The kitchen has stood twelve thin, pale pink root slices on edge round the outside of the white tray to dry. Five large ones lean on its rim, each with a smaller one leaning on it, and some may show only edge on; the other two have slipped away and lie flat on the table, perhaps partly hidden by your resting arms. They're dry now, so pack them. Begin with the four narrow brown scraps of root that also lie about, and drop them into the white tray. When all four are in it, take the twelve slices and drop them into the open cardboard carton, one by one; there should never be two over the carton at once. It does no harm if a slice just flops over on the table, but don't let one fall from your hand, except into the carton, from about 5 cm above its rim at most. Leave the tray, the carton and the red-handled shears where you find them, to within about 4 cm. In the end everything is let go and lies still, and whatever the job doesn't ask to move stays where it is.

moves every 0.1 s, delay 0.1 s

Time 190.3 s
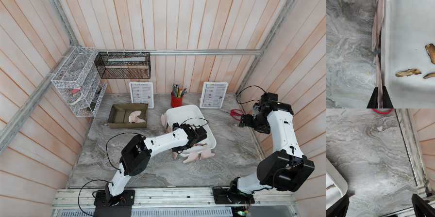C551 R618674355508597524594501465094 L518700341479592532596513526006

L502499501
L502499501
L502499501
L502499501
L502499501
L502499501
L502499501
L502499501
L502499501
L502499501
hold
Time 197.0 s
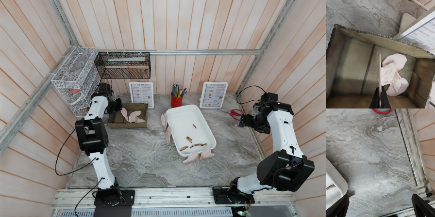C551 R618674355508597524594501465094 L429693404518589542592470526003

L500497499
L500498499
hold
hold
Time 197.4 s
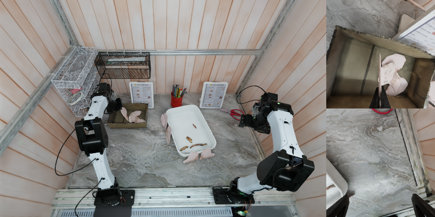C551 R618674355508597524594501465094 L429692404518589543592469525003

L499502499
L500502499
L500502499
L499502499499499500531
L499502500500499500531
L500502500500500500522
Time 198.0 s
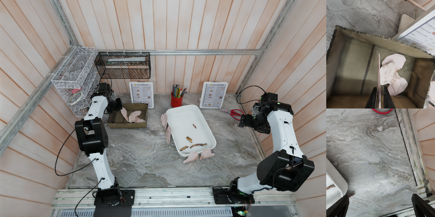C551 R618674355508597524594501465094 L429692404518589543592469526022

hold
hold
L499499502
L507490494499503503500
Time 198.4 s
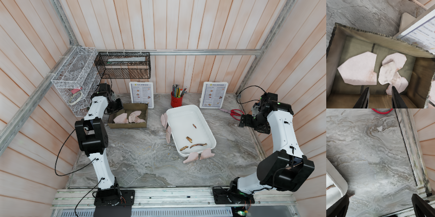C551 R618674355508597524594501465094 L429693403518589542592469526033

L514481486497507507500
L535486478499519513540
L554492475503531518540
L569503467504540520540
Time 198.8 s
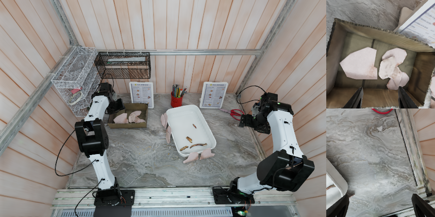C551 R618674355508597524594501465094 L433690399515591539595476520061

L571513464502544522522
L566517465502545522514
L564516466503545522500
L564515465503546520500
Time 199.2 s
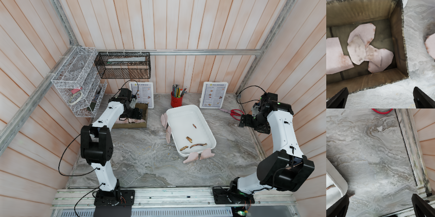C551 R618674355508597524594501465094 L457693386514593533597494476093

L565514465503547519500
L564516462501549519500
L562520457498549519500
L562519458498549519500
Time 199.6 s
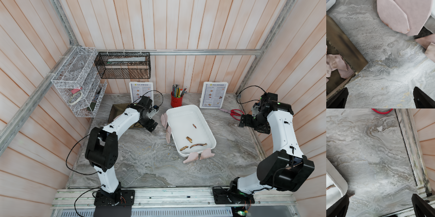C551 R618674355508597524594501465094 L483698372512595527569512429093

L562519460498549518500
L553519472498541514500
L546516484499533509500
L527511495500521505500
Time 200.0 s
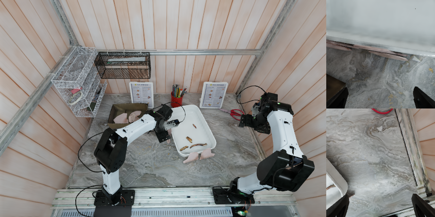C551 R618674355508597524594501465094 L501701361512597523533518407093

L512508500499512504500
L504508501499506503500
L504508501499504502500
L503509500498503502500
